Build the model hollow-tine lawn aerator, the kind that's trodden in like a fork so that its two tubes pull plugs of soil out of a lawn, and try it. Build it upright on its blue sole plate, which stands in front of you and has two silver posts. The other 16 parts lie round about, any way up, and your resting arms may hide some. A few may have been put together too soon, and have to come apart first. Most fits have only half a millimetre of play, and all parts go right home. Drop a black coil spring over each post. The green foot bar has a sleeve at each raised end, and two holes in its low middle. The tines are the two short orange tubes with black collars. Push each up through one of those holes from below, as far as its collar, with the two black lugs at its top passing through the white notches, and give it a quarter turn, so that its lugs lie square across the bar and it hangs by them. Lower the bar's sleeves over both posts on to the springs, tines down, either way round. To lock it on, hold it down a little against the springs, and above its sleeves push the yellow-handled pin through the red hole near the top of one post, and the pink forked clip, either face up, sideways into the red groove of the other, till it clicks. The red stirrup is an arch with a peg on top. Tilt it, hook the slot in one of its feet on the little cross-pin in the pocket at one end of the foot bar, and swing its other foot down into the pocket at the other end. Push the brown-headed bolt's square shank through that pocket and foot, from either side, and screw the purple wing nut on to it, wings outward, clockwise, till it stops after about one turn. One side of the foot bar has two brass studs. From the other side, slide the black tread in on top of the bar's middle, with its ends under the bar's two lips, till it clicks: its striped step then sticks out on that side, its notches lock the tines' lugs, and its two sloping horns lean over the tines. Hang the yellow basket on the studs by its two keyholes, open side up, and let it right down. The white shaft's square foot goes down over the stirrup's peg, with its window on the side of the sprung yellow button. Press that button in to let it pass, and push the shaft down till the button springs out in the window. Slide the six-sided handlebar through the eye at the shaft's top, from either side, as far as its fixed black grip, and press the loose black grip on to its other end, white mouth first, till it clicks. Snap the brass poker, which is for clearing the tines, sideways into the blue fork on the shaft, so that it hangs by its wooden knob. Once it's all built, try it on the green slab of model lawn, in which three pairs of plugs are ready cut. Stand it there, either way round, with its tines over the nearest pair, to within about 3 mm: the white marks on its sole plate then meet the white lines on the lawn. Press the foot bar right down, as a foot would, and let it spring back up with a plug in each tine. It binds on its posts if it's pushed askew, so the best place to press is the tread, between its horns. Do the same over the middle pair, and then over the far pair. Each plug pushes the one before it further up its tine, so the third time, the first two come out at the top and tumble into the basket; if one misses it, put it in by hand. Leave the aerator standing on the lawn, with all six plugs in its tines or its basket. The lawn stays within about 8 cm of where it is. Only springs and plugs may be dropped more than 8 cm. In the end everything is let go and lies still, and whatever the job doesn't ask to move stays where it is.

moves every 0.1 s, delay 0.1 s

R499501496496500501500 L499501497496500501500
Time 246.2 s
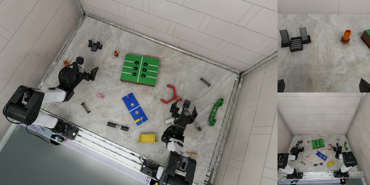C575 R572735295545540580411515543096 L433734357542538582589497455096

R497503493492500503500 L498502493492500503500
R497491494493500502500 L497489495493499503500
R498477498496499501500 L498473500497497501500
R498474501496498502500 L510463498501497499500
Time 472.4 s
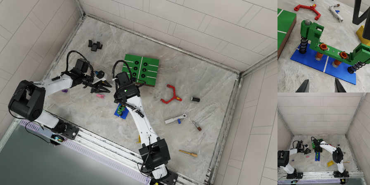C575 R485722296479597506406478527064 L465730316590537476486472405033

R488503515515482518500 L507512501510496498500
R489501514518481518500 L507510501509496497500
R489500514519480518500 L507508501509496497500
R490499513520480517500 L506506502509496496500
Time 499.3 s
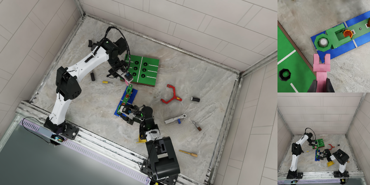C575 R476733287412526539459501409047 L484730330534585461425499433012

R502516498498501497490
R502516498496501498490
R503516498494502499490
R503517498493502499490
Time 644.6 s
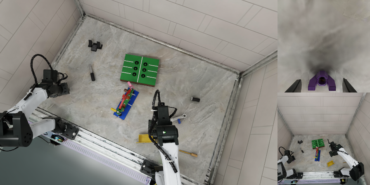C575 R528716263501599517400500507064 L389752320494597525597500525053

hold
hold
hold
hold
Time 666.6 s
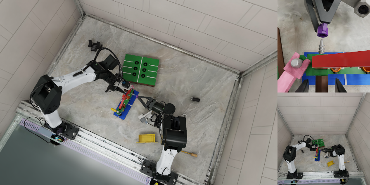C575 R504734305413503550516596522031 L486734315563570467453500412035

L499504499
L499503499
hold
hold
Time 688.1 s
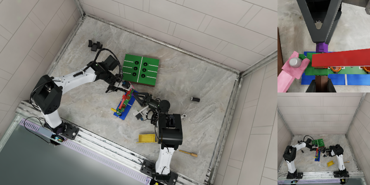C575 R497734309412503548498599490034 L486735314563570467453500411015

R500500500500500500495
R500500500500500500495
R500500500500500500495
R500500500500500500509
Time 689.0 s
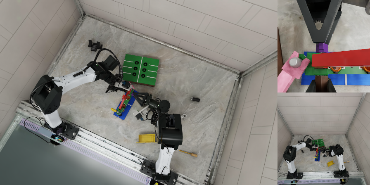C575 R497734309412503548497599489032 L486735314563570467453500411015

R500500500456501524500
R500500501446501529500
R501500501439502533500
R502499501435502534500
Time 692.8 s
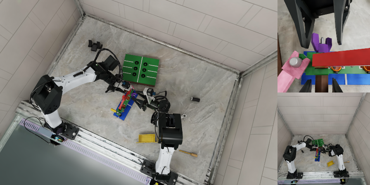C575 R497733308412502547455468417048 L486735314562571466453499412027

hold
L502499501
L502499501
L502499502
L501499502
hold
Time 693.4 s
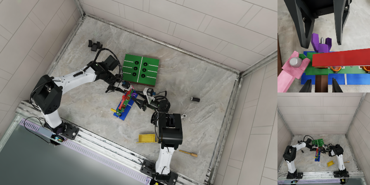C575 R497733308412502547455468417048 L486735314562571467453499412027

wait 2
R509500495498503500500 L493495505501498499500
R517500491496506500500 L487488510502495498500
R523500487495507500500 L482484518504491498500
R523495487496508500500 L479480523506487497500
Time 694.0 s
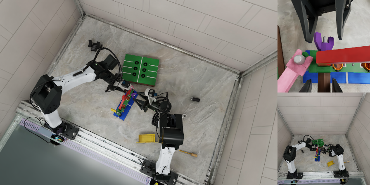C575 R500735307413504549453464419048 L485734316563570468455500411027

R514489492500505500500 L484485525506485498510
R506489496 L489492527505483499510
R500491498 L492500531504481501515
R500491498 L491504534504479501510
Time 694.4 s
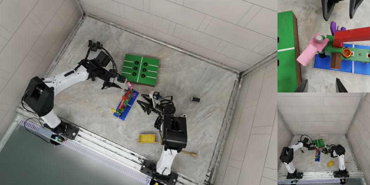C575 R505735305416505554449462423048 L480731322567571479467504406038

R499491498 L489503542505475501518
R499491498 L487502548506471500514
R500492499 L484503551506470499509
R500494500 L482505552506469498500
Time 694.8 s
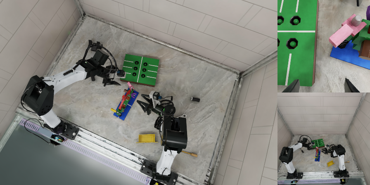C575 R505734304416505554448463423048 L477735333567574496487505401059

R500498500 L481505548505471498500
L482504545505473497500
L483504543505475497500
L482506541505475496500
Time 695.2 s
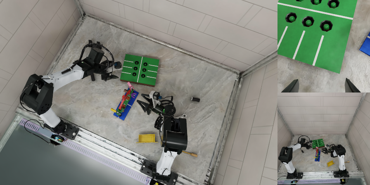C575 R505733304416504554448464423048 L472737345566574515513508401060

L480507543505474496500
L478510544505473495500
L472509552506467493500
L466507558508462491500
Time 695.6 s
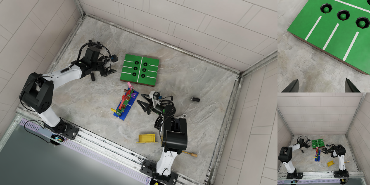C575 R505733304416504554448464423048 L466740356562572532536511407060

L458507559508459489500
L452507558509458488500
L449505551509460487500
L449502546509462487500
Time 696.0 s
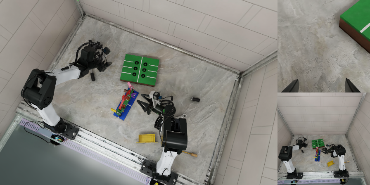C575 R505733304416504554448464423048 L454745370550567555567511426060

L453499538509466487500
L456498533510469488500
L460497525509473489500
L463497521509476489500
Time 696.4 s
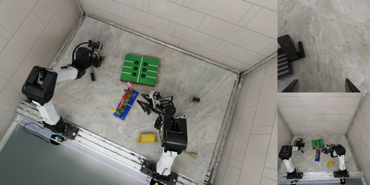C575 R505733304416504554448464423048 L441747380536560571587507451060

L466495518509478490500
L468494516509480491500
L471497511507483493500
L473501508505486494500
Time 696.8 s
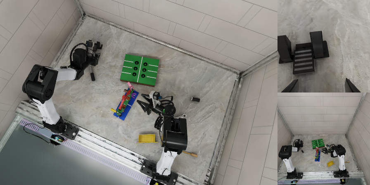C575 R505733304416504554448463423048 L433748384526555580594502467060

L480501505504489496500
L486500503504492497500
L490498502504494498500
L492498502504496498500
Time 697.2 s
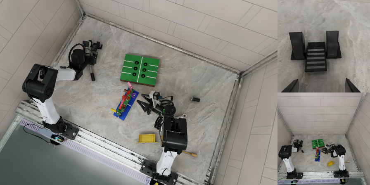C575 R505733304416504554448463423048 L429748385522553582597500474060

L492498502503496499500
L492499501503496499500
L493499501502496499500
L494499502502497499500
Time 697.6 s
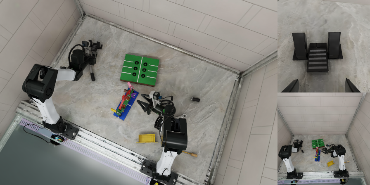C575 R505733304416504554448463423048 L429748385521552583597500476060

L497499502
L499499501
hold
hold
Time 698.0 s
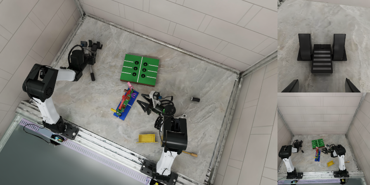C575 R505733304416504554448463423048 L427748386519550585598499478060

hold
L502506507
L504512515
L505513521
L506507525
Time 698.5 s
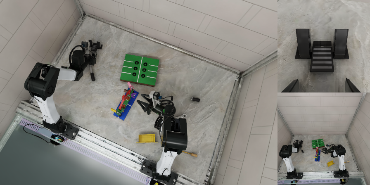C575 R505733304416504554448463423048 L428752387519552583598499478060

L506500523
L505501519
L503501512
L502501506
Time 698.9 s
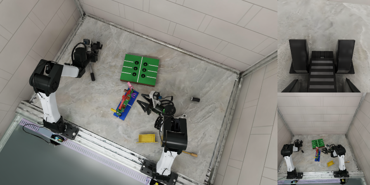C575 R505733304416504554448463423048 L429753393519550585598499479060

L501501503
L501501502
L502501502
L502501502
L501501502
hold
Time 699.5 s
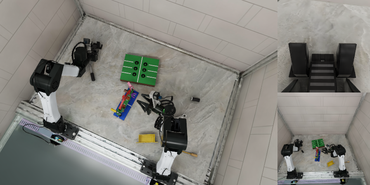C575 R505733304416504554448463423048 L429753394519549585598499479060

hold
hold
hold
hold
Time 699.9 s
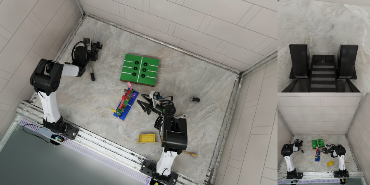C575 R505733304416504554448463423048 L429753395518550585598499479060

L501501499499500500460
L501501499499500500460
L501501499499500500460
L501501499499500500465
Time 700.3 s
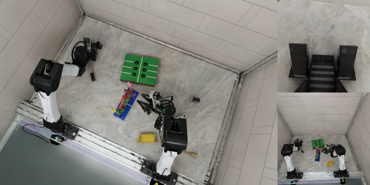C575 R505733304416504554448463423048 L429753395518550585598499479036

L501501499499500500465
L501501499499500500465
L500501498
L501501498
L500501498
L500501498
L500501498
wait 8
R501500498493502502492 L499496496497500501490
R503501496486504504492 L498490493495500502490
R504497491480506506483 L499479492495501503490
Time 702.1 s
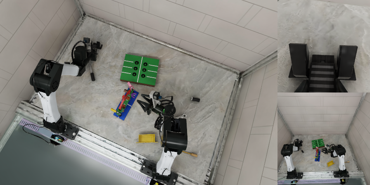C575 R505733304416505555448461424043 L429753395518551584598499479036

R506493488478507506488 L502468494497503503490
R508495486472511508476 L510464483497516506490
R509500484467515509482 L518461472497528509490
R505511486461519510479 L523471456493539511490
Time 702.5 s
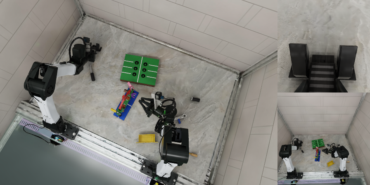C575 R506729300421512560445444438017 L429749388520561576596502473036

R501520488458522510488 L525484444490545512490
R494528492458522508500 L526497440488546510490
R487532492460520506500 L526503439487546508490
R487534493464518504500 L525500444488543504490
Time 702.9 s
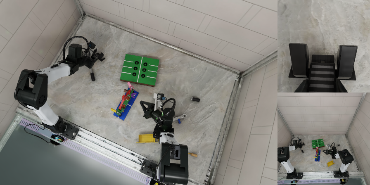C575 R505732297432530567442422477000 L436747369542576550574504433036

R489533494468518502500 L525493448490540500490
R492530495472517500500 L527480453494539495490
R493524496476516499500 L526478450494539492490
R496518497481515497500 L530474446496541487490
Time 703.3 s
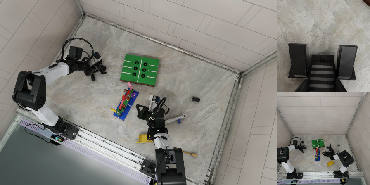C575 R501741294440548564442419507000 L440748354552582524549494413036

R497515497483515497500 L536469444498543483490
R494510500487513497500 L542468446503542479490
R491506503491511497500 L546467450506541475490
R488504510496507498500 L543472458509535475490
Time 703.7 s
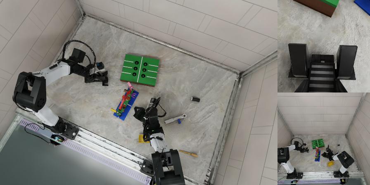C575 R498746292449561561442424528000 L448745336564576494512482402036

R486505515499504499500 L537479462508530476490
R487509518 L532483464508526477490
R486513517 L531484465509525476490
R489511514500500500500 L530487465508523476490
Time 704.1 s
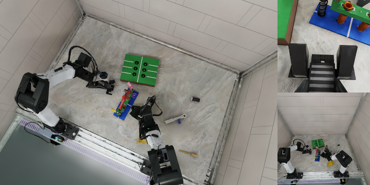C575 R494749294453564560442426533000 L457742323572565476481486403036

R491507512 L529489466507521477490
R495507508501500500500 L528491474505515481490
R497509503499500499500 L527492482504510485490
R498510500 L525492490503506489490
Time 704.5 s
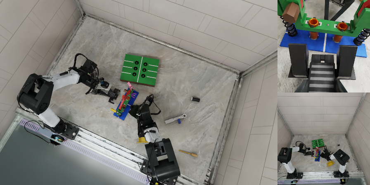C575 R493752296453565559441427535000 L463742311575556464461493408036

R498512497497500498500 L523492494502503491490
R498512497497500498500 L520491495501502492490
R499512496496500498500 L517492495500502493490
R499512496496499498500 L514491498501502493490
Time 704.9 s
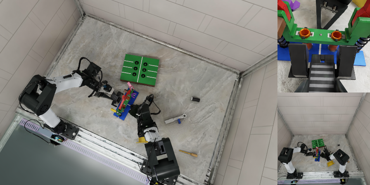C575 R493752297453565560442426534000 L467743307575554461457494410036

R499512496496499498500 L511490501501501493490
R499512496496499498500 L509490502501501493490
R499512496496499498500 L508491502501501493490
R499512495496499498500 L508490502501501493490
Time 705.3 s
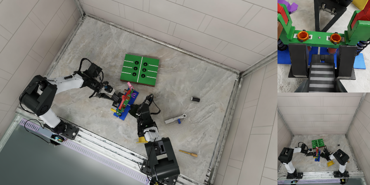C575 R492752297453565560442426534000 L468743306575554461457494410036

R500512494496499498500 L508490502501501493490
R500511493496499498500 L507491502501501494490
R501511492496500498500 L505494501501501496490
R501511492496500498500 L503496500
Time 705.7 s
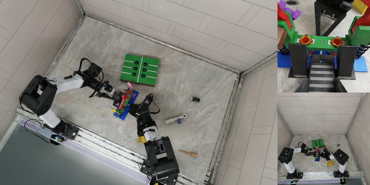C575 R492752298453564560442426534000 L470741307577551461457497410036

R501511492496500498500 L502497500
R502511492496500498500
R502511492496500498500
R502511492495500498500
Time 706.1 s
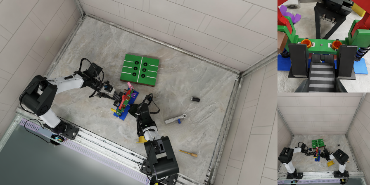C575 R492752298453564561442426533000 L470741307577550461456497410036

R503511491495500498500 L501499502501499502490
R503511491495500498500 L501498502501498504490
R503510492496500498500 L502498501501498504490
R503510492496500498500 L503499502502499503490
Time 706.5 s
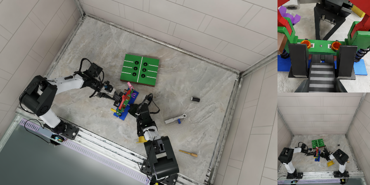C575 R492752298453564561442426533000 L471740306577550461456497410036

R502509492496500499500 L502501503502499503490
R502509492496500499500 L502502504502499503490
R502509492496500499500 L502502505502499503490
R502509492496500498500 L502502505503499502490
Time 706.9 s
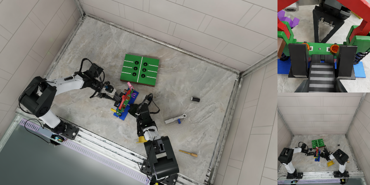C575 R492752298453564561442426533000 L471740305577550460456496410036

R502509492496500498500 L502502505503499502490
R502509492496500499500 L502502505503499502490
R502509492496500499500 L504502504503500502490
R502509493496500499500 L506502504503501502490
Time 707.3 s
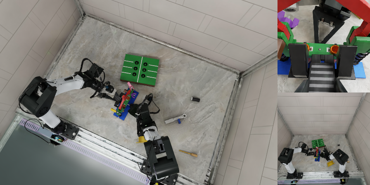C575 R492752298453564561442426533000 L472740305577550460456496410036

R502509492496500499500 L506502504503501502490
R502509492496500499500 L505502504503501501490
R502509492496500499500 L505502504503501501490
R502509492496500499500 L505502504503501500490
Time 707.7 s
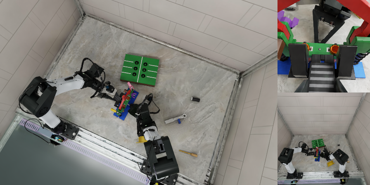C575 R492752298453564561442426533000 L472740305576551460456495410036

R502509493496500499500 L505502504503501500490
R502509493496500499500 L505502504503501500490
R502509492496500498500 L505502504
R502509492496500498500 L504502503
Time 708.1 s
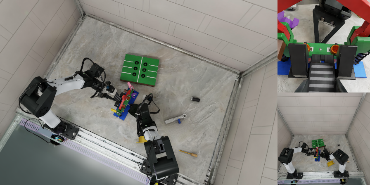C575 R492752298453564561442426533000 L472740306575552460455496411036

R502509492496500499500 L502502502
R502509492496500499500 L501502502
R502509492496500499500 L501501501
R502509492496500499500
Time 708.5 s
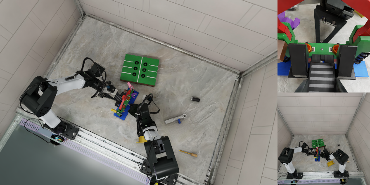C575 R492752298453564561442426533000 L473740306575553460455497411036

R502509492496500499500
R502509492496500499500 L498500501
R502509492496500499500 L497500501
R502509492496500499500 L497500501
R502509492496500499500 L498500500
R502509492496500499500
R502509492496500499500
R502509492496500499500
R502509492496500499500 L500500499
R502509492496500499500 L501499499
R502509492496500499500 L502499498499501500490
R502509492496500499500 L503499498
R502509492496500499500 L504499498
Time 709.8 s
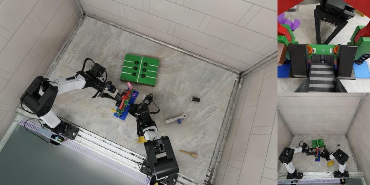C575 R492752298453564561442426533000 L474740306575553460454498411036

R502509492496500499500 L505499499500500499490
R502509492496500499500 L506499499
R502509492496500499500 L507499499
R502509492496500499500 L508499498
R502509492496500499500 L508499498
R502509492496500499500 L509499498500499499490
R502509492496500499500 L510499497
R502510492496500499500 L510499497
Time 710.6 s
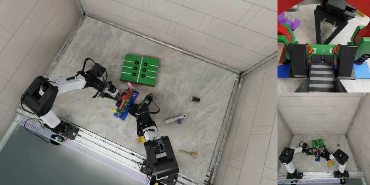C575 R492752298453564561442426533000 L474740306575553460455498411036

R502509492496499499500 L510499496
R502509491496499499500 L509499496499498498490
R502509491496499499500 L508499496
R501509491496499499500 L509499496
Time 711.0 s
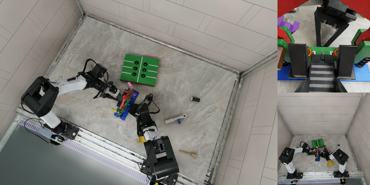C575 R492752298454564561441426533000 L476740305576553461455498411036

R501509491496499499500 L509498496
R501509491496499499500 L509498496
R502509491495499499500 L509499496
R501509491495499499500 L509499495
